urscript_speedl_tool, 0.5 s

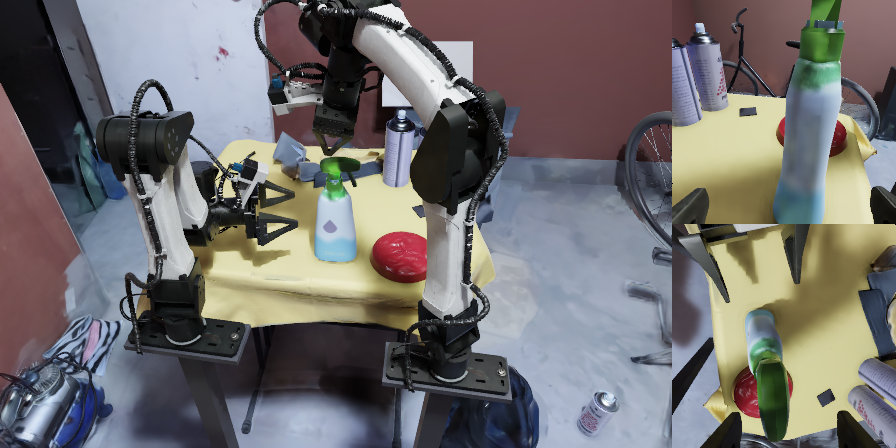R -10 437 734, -17 96 22, 11 -21 97, 56. L -92 605 744, 99 4 13, 13 -3 -99, 94. Camera 721, 0 66 76, 100 0 0

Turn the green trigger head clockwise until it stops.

halt
